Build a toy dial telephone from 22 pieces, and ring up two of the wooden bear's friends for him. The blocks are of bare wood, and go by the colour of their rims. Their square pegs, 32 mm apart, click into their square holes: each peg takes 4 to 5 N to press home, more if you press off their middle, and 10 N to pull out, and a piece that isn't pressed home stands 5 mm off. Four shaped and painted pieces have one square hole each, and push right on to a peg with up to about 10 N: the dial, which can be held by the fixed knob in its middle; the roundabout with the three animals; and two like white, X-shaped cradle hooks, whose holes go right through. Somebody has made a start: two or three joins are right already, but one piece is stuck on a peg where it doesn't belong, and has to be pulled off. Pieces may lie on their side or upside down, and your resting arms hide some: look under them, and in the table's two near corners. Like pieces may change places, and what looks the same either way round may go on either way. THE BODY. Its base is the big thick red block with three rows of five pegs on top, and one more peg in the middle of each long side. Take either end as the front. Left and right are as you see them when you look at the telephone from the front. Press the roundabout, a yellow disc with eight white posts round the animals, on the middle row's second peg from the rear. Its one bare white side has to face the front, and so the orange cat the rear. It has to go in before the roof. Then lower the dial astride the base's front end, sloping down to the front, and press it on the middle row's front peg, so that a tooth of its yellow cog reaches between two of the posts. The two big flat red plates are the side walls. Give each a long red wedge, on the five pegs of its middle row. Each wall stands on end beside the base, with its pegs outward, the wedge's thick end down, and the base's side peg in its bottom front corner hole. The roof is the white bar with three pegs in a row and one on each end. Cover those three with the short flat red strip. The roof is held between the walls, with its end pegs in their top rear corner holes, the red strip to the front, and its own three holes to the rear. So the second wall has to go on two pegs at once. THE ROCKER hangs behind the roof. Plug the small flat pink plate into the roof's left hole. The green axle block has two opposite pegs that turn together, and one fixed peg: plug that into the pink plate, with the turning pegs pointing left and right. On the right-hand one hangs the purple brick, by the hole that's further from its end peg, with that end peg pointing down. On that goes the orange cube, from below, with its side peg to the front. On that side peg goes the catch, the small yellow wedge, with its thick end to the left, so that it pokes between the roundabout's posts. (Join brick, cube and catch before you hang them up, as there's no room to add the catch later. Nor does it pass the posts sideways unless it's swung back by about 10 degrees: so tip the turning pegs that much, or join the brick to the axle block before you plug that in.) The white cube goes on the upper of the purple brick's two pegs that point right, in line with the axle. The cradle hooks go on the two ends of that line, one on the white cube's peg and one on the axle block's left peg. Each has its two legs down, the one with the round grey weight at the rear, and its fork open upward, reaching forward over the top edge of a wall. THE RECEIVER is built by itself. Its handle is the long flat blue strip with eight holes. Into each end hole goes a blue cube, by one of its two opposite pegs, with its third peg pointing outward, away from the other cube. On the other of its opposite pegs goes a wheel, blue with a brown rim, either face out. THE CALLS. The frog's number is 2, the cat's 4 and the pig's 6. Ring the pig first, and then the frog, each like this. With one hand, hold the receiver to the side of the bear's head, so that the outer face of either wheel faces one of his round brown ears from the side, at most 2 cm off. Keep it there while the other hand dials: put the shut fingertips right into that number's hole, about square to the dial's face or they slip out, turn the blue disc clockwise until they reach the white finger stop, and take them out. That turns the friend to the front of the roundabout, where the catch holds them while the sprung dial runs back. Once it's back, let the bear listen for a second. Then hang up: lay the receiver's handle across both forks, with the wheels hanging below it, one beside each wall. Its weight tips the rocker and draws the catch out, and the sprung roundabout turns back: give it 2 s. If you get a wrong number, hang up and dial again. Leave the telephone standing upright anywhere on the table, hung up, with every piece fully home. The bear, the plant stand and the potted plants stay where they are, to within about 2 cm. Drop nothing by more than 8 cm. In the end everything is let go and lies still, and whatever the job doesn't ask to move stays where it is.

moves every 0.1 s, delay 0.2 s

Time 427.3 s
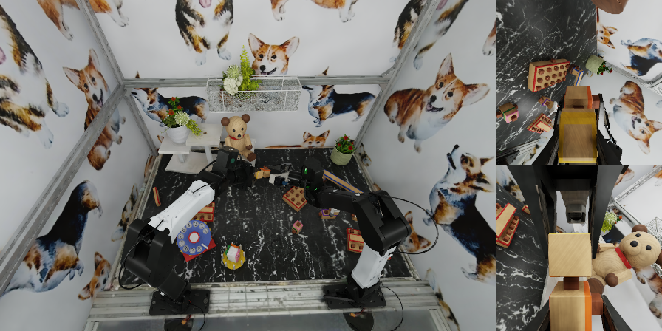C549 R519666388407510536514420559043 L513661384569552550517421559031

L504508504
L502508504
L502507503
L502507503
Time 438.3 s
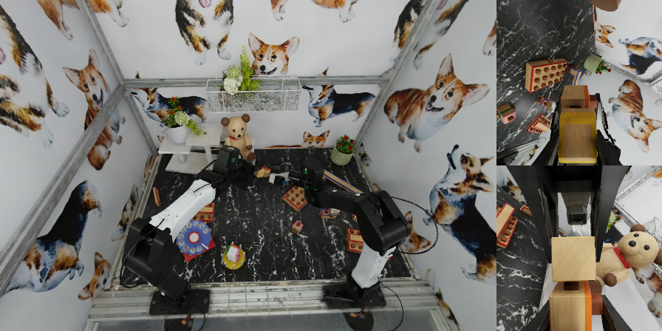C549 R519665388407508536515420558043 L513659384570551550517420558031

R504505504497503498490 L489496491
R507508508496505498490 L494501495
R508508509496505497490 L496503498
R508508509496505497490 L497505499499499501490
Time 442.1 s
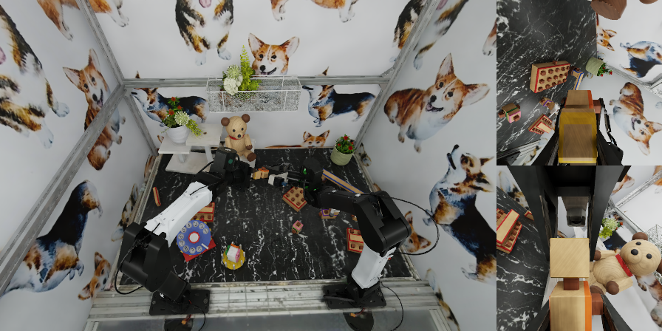C549 R517664386406508533513420559043 L511660383568552552517421559031

L500494492
L500492492
L500492493
L500491494
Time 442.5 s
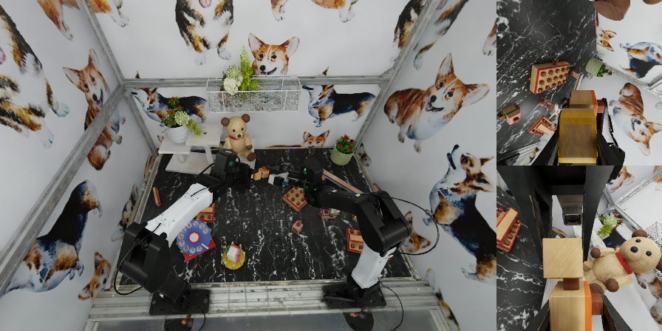C549 R518665387406509534514420559043 L511662383568552552516420558031

L500491494
L500491494
L500492494
L500492494
R500502500 L500493495
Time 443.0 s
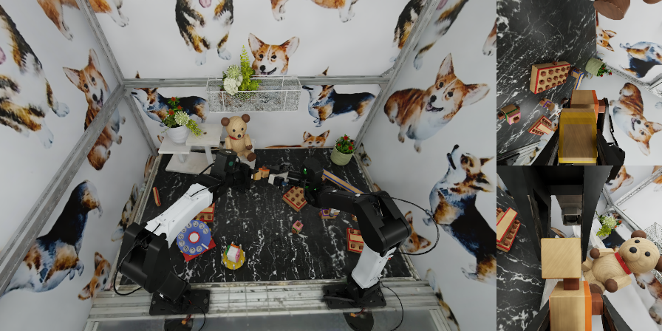C549 R518664387406508534514420558043 L511661382568551553516420558031

R500504500 L499495495
R500505500 L499495496
R500504499 L499495496
R500505499 L499495496
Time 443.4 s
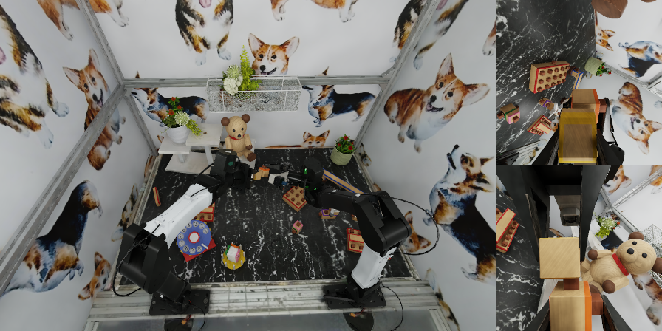C549 R518663387406507534515419557043 L511661382568551553516420558031

R500505499 L499495496
R500505499 L499495496
R500505499 L499495496
R500505499 L499495496
R500505499 L499495496
R500505499 L500497497
R500505499 L500499498
R500505499
R500505500
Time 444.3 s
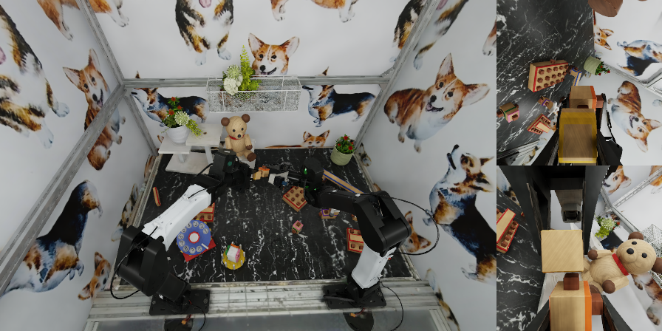C549 R518663387406507534515420557043 L511659381568550553515419557031

R500505500
R500504499
R500504500
R500504500
R500504500
R500504500
R500504500
R500504500 L501498502500501500490
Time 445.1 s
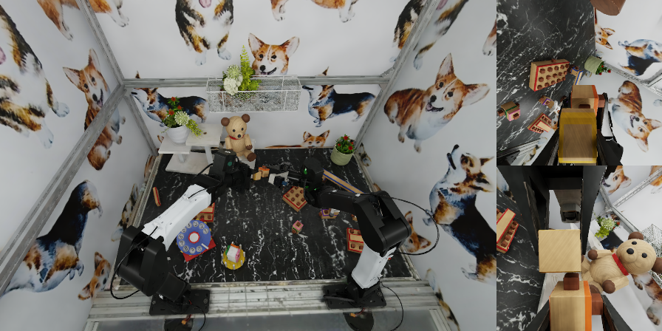C549 R518663387406507534515420558043 L511660381568551552516420557031

R500504500 L502496504501502500490
R500503500 L503495504
R500503500 L503495504
R500503500 L503495505
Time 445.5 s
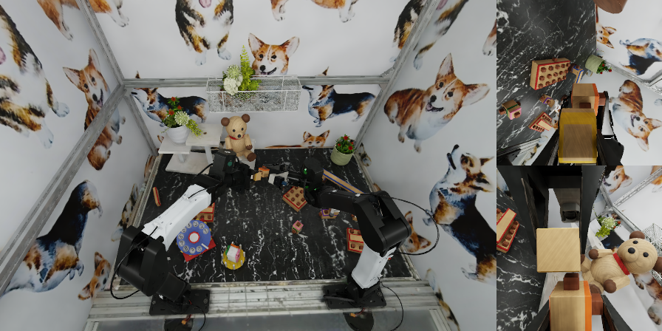C549 R518664387406508534515420558043 L511660381569551551516420558031

R500502500 L502497505
R500502500 L502497505
R500503500 L502497506
R500502500 L502497506
R500502500 L502497506
R500502500 L502497506
R500502500 L502497506
R500502500 L502498505
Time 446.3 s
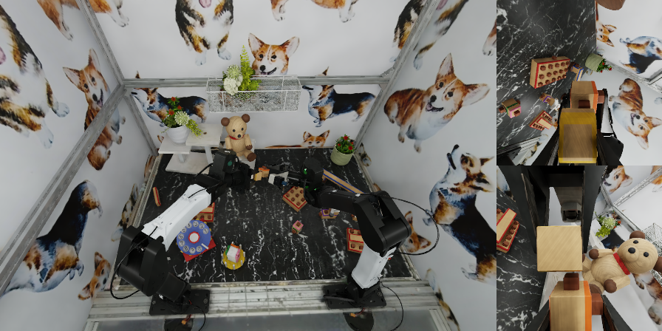C549 R518664387406508534515420558043 L511659380570551551516420558031

R500502500 L501501504
R500502500 L500502502
R500502500
R500502500
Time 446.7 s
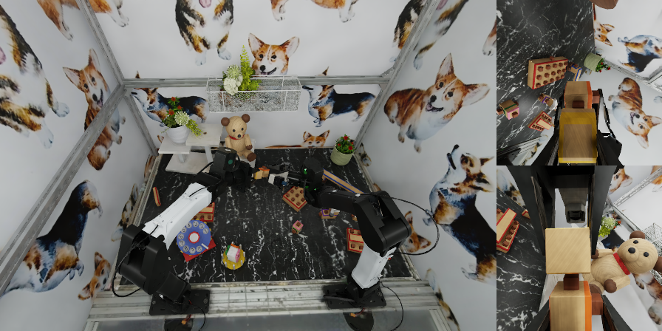C549 R518664387406508534515420558043 L512658381570550551517419557031

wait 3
L498501503499500500490
L497502504
L497502503
L498502502
L499501500
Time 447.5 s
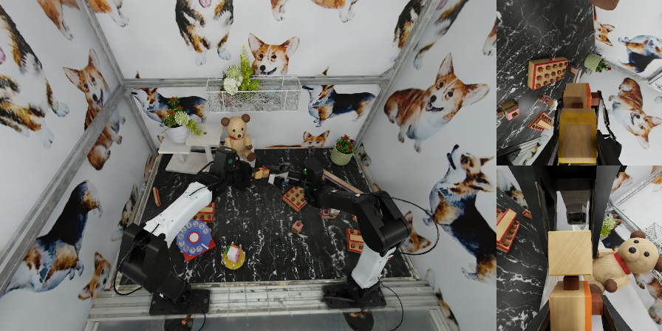C549 R518664387406508534514420558043 L512659382570550551517419557031

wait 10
L498500498
L496499497
L497499497
L497499497
L499499496
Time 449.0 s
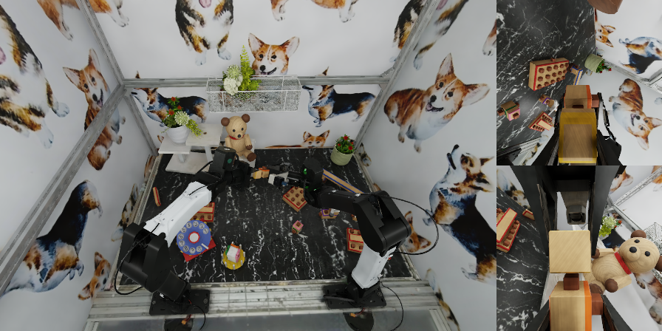C549 R518664387406508534514420559043 L511659382570551550517420557031

L499499497
L499499497
L499498497
L499498497
L499498497
L499498497
L499498497
L499498497
L499498497
L499498497
L499498497
L499499497
L499500498
L499503498
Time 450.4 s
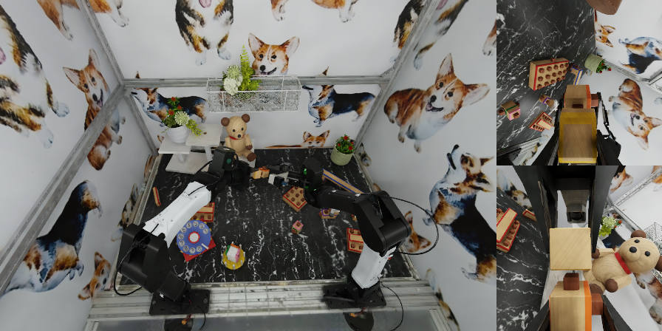C549 R518664387406508534514420559043 L511659382570551550517420557031

L500504499
L500504499
L500503500
L500503500
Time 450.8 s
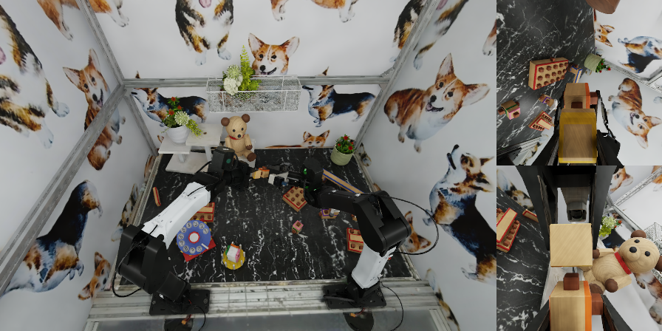C549 R518664387406508534514420559043 L511658382570550551517419557031

L500503499
L500503499
L500503499
L500503500
L500503500
L500502500
L501503500499500500490
L504504501
L506505502
L506505502
L505505502
L504505503
L504505503
L504505503
L504505503
L504505503
L503505503
L503504503
L502502502
L502501502
L501501502
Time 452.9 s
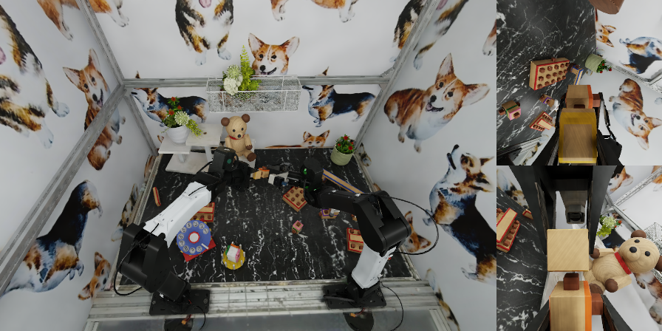C549 R518664387406508534514420559043 L511659382570551550517420558031

L501501502
L501501502
L501501502
L501501502
L501501502
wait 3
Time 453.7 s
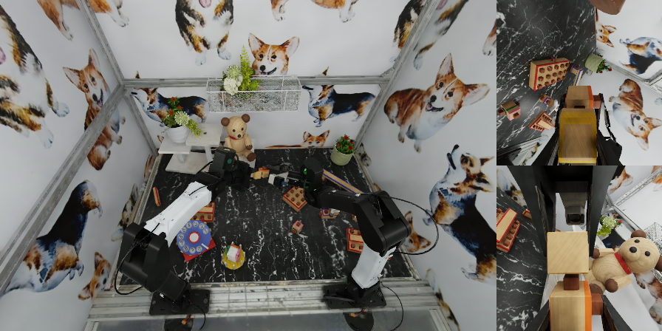C549 R518664387406508534514420559043 L511660382570551550517420558031

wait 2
L502500501
L503501502
L505503504
L506503505
L505502504
R500498498 L504501502
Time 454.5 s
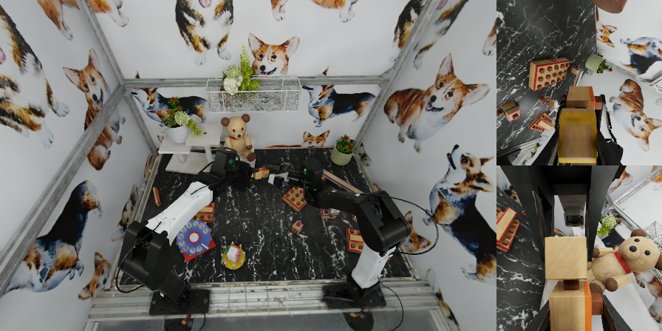C549 R518665387407508535515420559043 L512661383570551550517420558031

R499497498 L502500501
R499497498 L502499501
R499497498 L502499501
R499497498 L502499500
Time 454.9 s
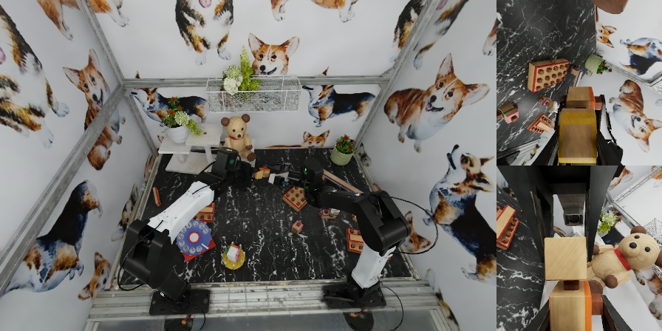C549 R518665388407509536515421559043 L513661384570551551516420558031

R499497498 L502499501
R499497497 L502499501
R499497498 L502499500
R499497498 L502499501
R499497498 L502499501
R499497498 L502499500
R499497497 L502499500
R499497498 L502499500
R499497498 L502499500
R499497498 L502499501
R499497498
R499497497
R498497497
R498497497
R498497497
R498497497
R498497497
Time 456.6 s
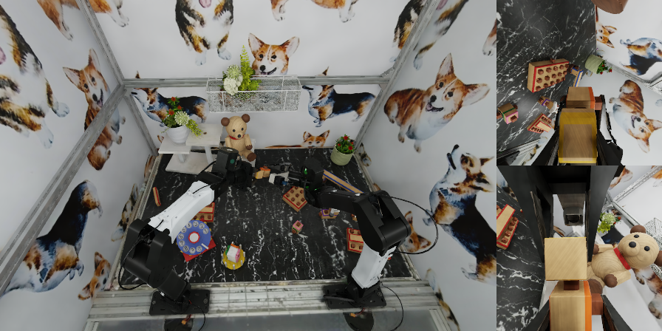C549 R519665388407509536515421559043 L513661384570551550516420558031

R498497497
R498497497
R498497497
R498496498 L503504502499501500490
R499494498502499501490 L506508505497502500490
R495488493504496502490 L507512505496502500490
R489481485506492503490 L506516502496502501490
R482473475509487505490 L504521498495501502490
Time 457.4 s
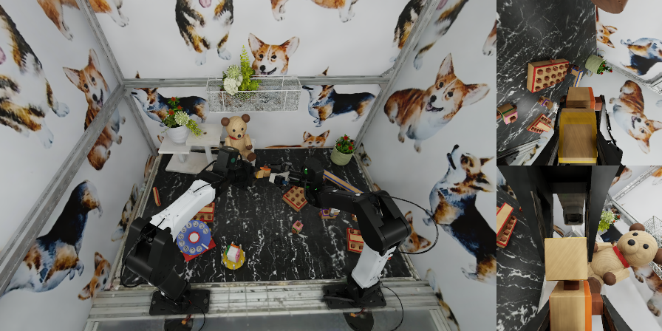C549 R520665389408509538516421559043 L514661385570551550517421558031

R477465468512484506490 L504525497494501503490
R474460462515481507490 L505529497493502503490
R471454456517478508490 L505533496492502504490
R468448450519475509490 L506537496491502504490
R465443444521472510490 L506540495491502505490
R466443444521473510490 L506540495491502505490
R466443444522473509490 L506540495491502505490
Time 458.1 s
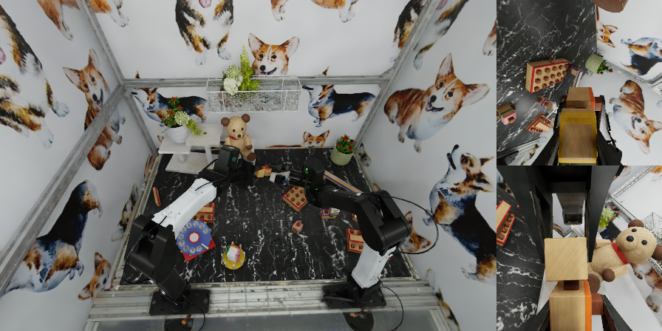C549 R520665390408509539517421559043 L514661386570551549517421559031

R466443444522473509490 L506540495491502505490
R466443444522473509490 L506540495491502505490
R472455457517479507490 L505532496492502504490
R478467470513484506490 L503524497494501503490
R484477479509489504490 L502517498496501502490
R490487488505494502490 L501510498498501501490
R498500498501499500490 L499503499499501500490
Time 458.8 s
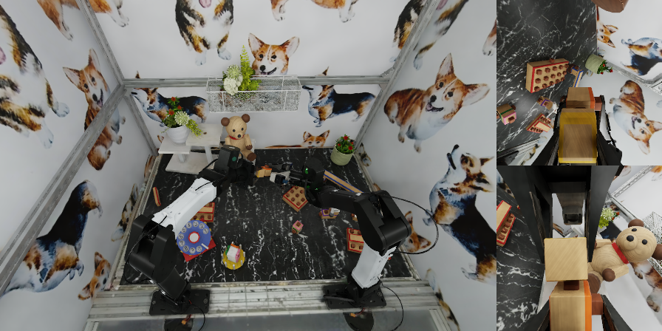C549 R520666390408509539517421559043 L514662386570551549517421559031

R507512508497505498490 L498495499501500499490
R506512507497505498490 L498496499
R505511506497504498490 L498496499
R505511506497504498490 L498496499
R506511507497504498490 L498496499
R500504500500501499490 L499499499
R494497493502497500490 L501502500500501499490
R494497494502497500490 L501502500
R497499497 L500502500
R498500498 L500502500
R499500498 L500502500
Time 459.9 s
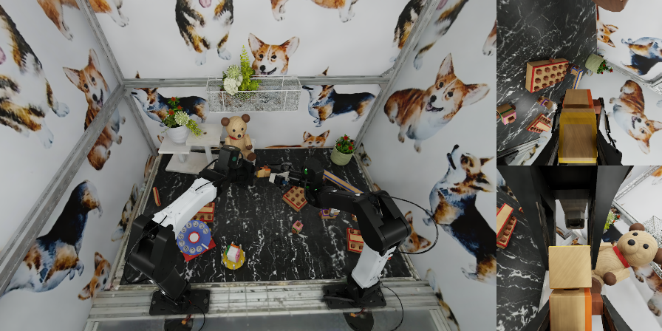C549 R519665388407509537516421559043 L515662386570551549517421559031

R499500498 L500502500
R498500498
R499500498
R499500498 L500502500
R499500498 L500502500
R498500498 L501502499
R498500498 L501502499
R499500498 L501502499
R499500498 L501502499
R499500498 L501502499
R498500498 L501502499
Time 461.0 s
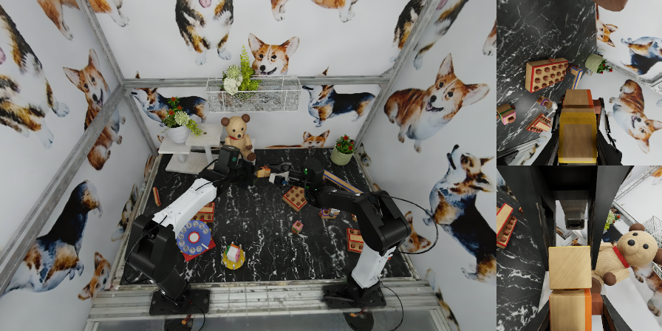C549 R519665388407509537516421559043 L515662386571551549517421558031

R498500498
R499500498
R499500498
R499500498
R499500498
R499500498
R499500498
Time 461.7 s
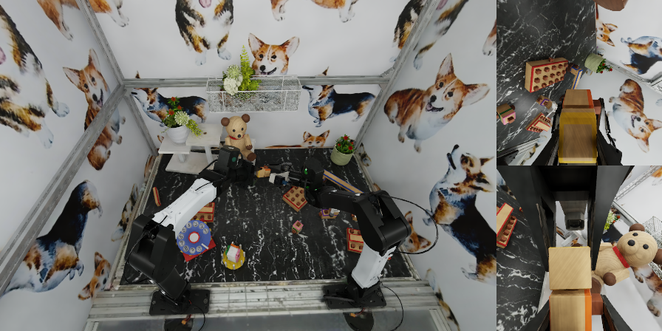C549 R519665388407509537516421559043 L515662386571550549516420558031

R499500498
R499500498
R499499498
R502497501501501501490 L498506501498500501490
R505494505502503501490 L496512502497501501490
R499487498505499502490 L498516502496502502490
R494478492507496504490 L501519500495502503490
R488468483511491506490 L502523499494501504490
R483457475515487507490 L502528498493500505490
R479450468518484509490 L501531498493500506490
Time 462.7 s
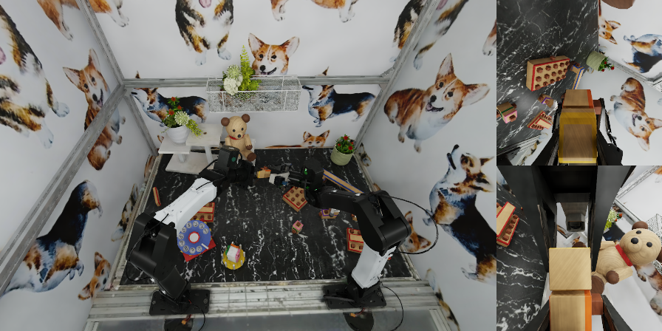C549 R519667388408510537515421560043 L515663386573550546517421559031

R475443461520480510490 L502535498492500507490
R472437454523477511490 L503540497491500507490
R469431447526474512490 L504544496490501508490
R470431447526474512490 L503544496490501508490
R470431447525474512490 L503544496490501508490
R470431448525474512490 L503543496490501508490
R470430448525474512490 L503543496490500508490
R477444463520481510490 L501533498492500506490
R485457477515488508490 L499524499494499505490
R492470489511494506490 L497516500496499504490
R500482500506500503490 L496509501498499503490
R509496510502506501490 L494500502500498502490
R518510521497512498490 L492492503502498501490
R518510520497511499490 L493492502
R517509519497511499490 L494493501
R515509518497511499490 L494493501
R515509518497511499490 L494493501
R506501507500505500490 L499494500502500501490
R496493497502498502490 L504496500502501500490
R498493499 L504496500
R499494500 L503496500
R499494500 L502496501
R499494500 L501496501
R499494500 L501496501
R499494500 L501496501
R499494500 L502496501
R499494500 L502496501
R504502505500503500490 L501497501501502499490
R509511510497506498490 L500498500500503498490
R502502503500502500490 L503504499499503498490
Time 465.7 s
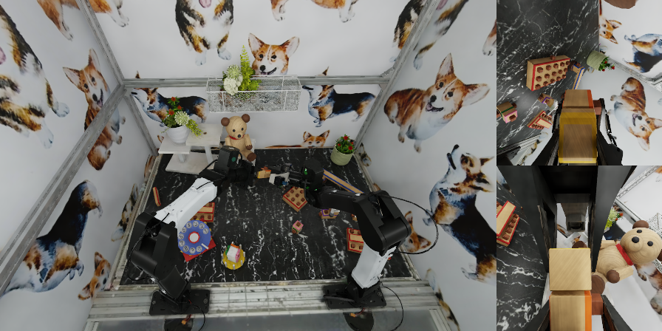C549 R519667388408511537515421560043 L515663386573550546517421559031

R496493496502498501490 L506509497497504499490
R489483486506493503490 L507516496496504500490
R482472477510488505490 L509522495494504501490
R478465470512484506490 L509527495493504502490
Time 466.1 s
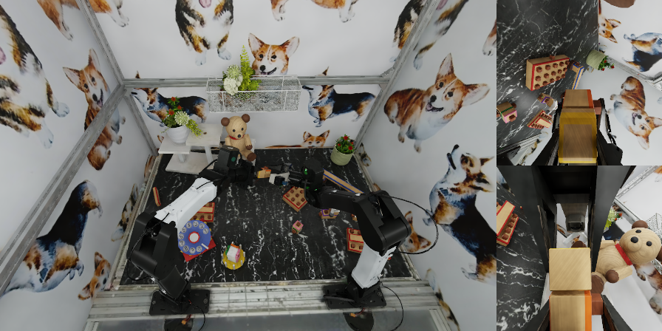C549 R520667389408510537515421560043 L515663386574550546517421559031

R474457462515481507490 L509532495492503503490
R470450454518477509490 L510537494491503503490
R466442446521473510490 L511542493489504504490
R467443446521473510490 L511541493490504504490
R467443446521473510490 L511541493490504504490
R467443446521473510490 L511541493490504504490
R467443446521473510490 L511541493490503504490
R476459463515481507490 L508530495492503503490
R485474479509489505490 L505520497494502502490
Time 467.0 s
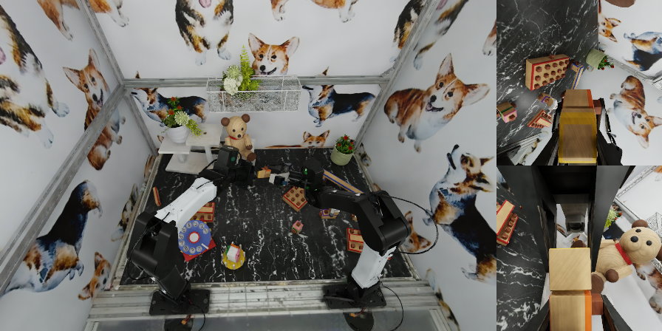C549 R520667389408510538516421560043 L515663386574549545517421559031

R494489492504496502490 L503511498496502500490
R503503504499502499490 L501503499498501499490
R514519514494509497490 L499494500500501498490
R525534524489515494490 L497485500503501497490
R524534523489515494490 L499485499502501497490
R523533522490514494490 L499486499502501497490
R522533520490514494490 L499486499502501497490
R522533520490514494490 L499486499502501497490
R509517508495506497490 L501494499501501498490
R496500495500497500490 L504503499499502499490
R497501496 L504503499
R499501498 L504503499
R499501498 L503503499
R499501498 L503503499
R499501498 L503502499
R499501498 L503502499
R499501498 L503503499
R499501498 L503503499
R499501498 L503503499
R499501498 L503503499
R499501499 L503503499
R499501498 L503502499
L503502499
L503502499
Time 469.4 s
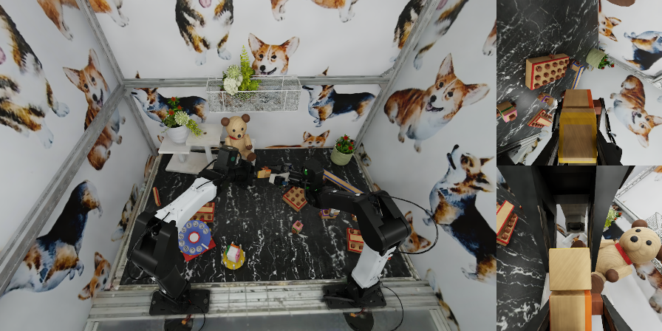C549 R520667389408510538516421560043 L515663386575549545517421559031

L503502499
L503502499
L503502499
R505502506499504500490 L500507500498501501490
R510503514499509499490 L496512500496501503490
R503492506502504501490 L498518499495501504490
R495481498506499503490 L500522497494501505490
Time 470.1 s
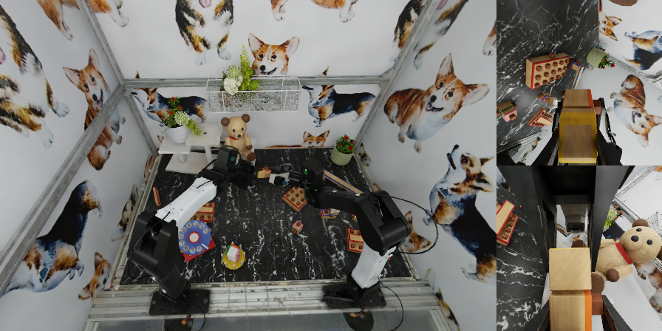C549 R520667389408511538516422560043 L515664386575549544517421559031

R488468487511493506490 L502527495493501506490
R480455476515488508490 L502533495492501507490
R475446467518483510490 L502539494491501508490
R471438458522479511490 L504544493489501509490
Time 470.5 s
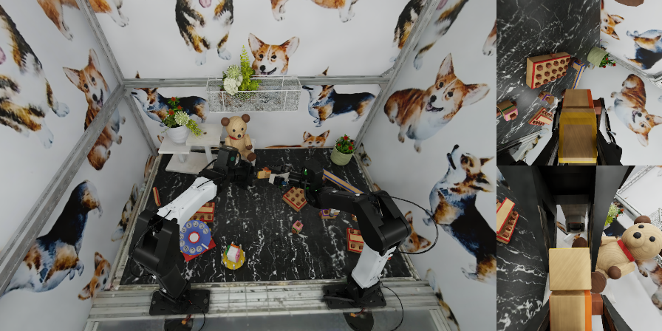C549 R520668389409512539516422561043 L516665387576549543517422560031

R468432452523477512490 L502550494489500511490
R464426446525474513490 L501557495489499513490
R465429449524476513490 L498558498490497514490
R467431453523478512490 L495558500490496516490
R467434456521479512490 L492557502491494517490
R468437459520481511490 L489558504492493518490
R468436458520480511490 L489558503492493518490
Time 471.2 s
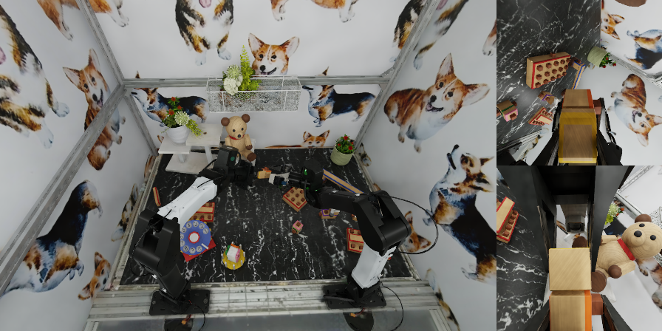C549 R520668389409512539516422561043 L516665387576549543517422560031

R468435457521480512490 L489558502491493518490
R475444467518483510490 L495542496492497512490
R482453476516486509490 L500526491492501506490
R493469490510494506490 L497516493494500505490
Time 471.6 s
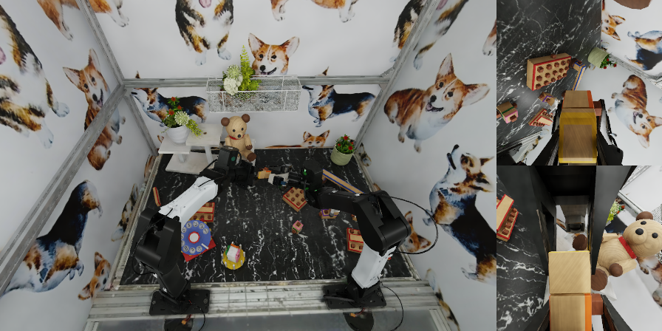C549 R520669389409513540516422561043 L516666387576549543517422560031

R503486504504502503490 L494507496497499504490
R516503516499509500490 L491498497499498503490
R528520527494516497490 L488488499501498502490
R527519526494516497490 L490489498501498502490
R525519525494515497490 L491489497501498502490
R525519524494515497490 L491489497501498502490
R524519524494515497490 L491489497501498502490
R510505509498505500490 L496491497501500501490
R496491494503496503490 L500493497501501500490
R496491494502496503490 L500492498
R499491497502497503490 L500492498
R499492497502497502490 L500492498
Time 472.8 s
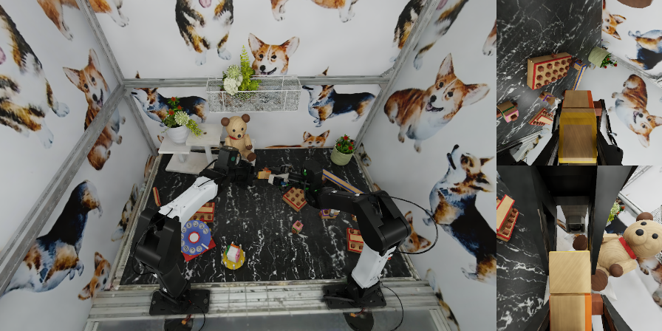C549 R520669389409513540516422561043 L516666387576549542517422560031

R499492497502497502490 L500492498
R499491497502497503490 L500493498
R499492497502497502490 L500493498
R499492498502498502490 L500493499
R499492498502498502490 L500493498
R499492498502498502490 L500493499
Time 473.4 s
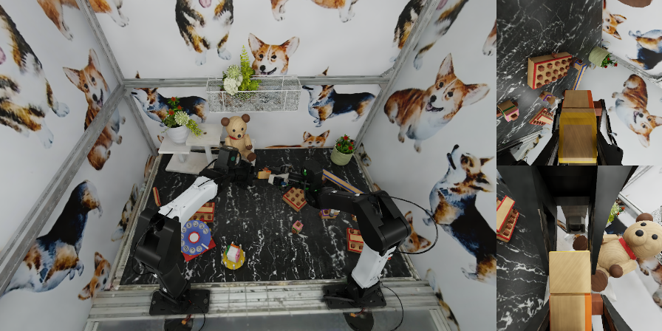C549 R520669389409513540516422561043 L516666387576549542517422560031

R499492498502498502490 L500494499
R499492498502498502490 L500494499
R499493498502498502490 L500494499
R500493498502498502490 L500494499
R500493498502498502490 L501494499
R500494498 L501495499
R500495499 L501496500
R500496499 L501497500
